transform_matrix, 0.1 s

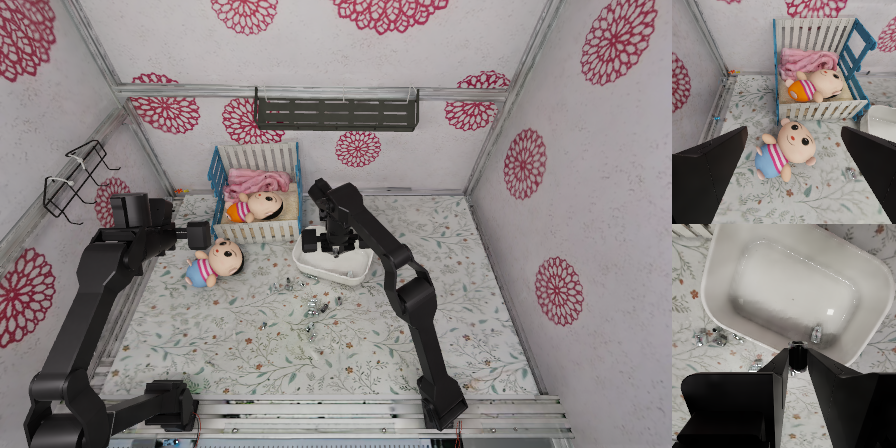R 377 -66 140, 10 6 -99, 10 -99 -5, 13. L 348 303 287, 77 -1 -63, -1 -100 1, 86. Camera -126 -65 881, 63 0 -77, -1 -100 0
right matrix: 0.989 0.104 0.101 0.377 0.098 -0.993 0.060 -0.066 0.107 -0.050 -0.993 0.140; gripper: 0.013
left matrix: 0.633 -0.009 0.774 0.348 0.002 -1.000 -0.013 0.303 0.774 0.010 -0.633 0.287; gripper: 0.086

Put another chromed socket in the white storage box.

right matrix: 0.989 0.114 0.098 0.376 0.109 -0.993 0.055 -0.065 0.103 -0.043 -0.994 0.140; gripper: 0.000
left matrix: 0.632 -0.011 0.775 0.348 0.000 -1.000 -0.014 0.302 0.775 0.009 -0.632 0.288
